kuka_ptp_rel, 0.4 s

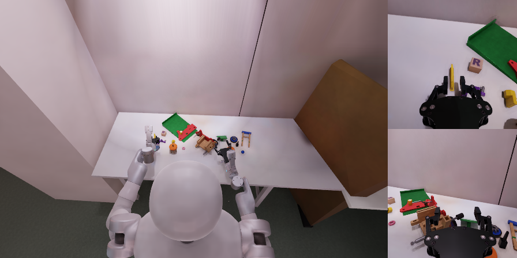R joints 0 17 -13 -98 13 -4 3, 558 -166 130, 95 29 13, 28 -96 6, 69. L joints -27 27 23 -84 -49 38 31, 646 291 55, 86 11 -50, 13 -99 1, 24. Camera -122 -31 1109, 63 4 -78, 4 -100 -1

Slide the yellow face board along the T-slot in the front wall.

L: PTP_REL {A1 -1.12, A2 -0.38, A3 0.62, A4 2.39, A5 0.66, A6 -0.99, A7 -1.16}
L: GRIP(24.1)
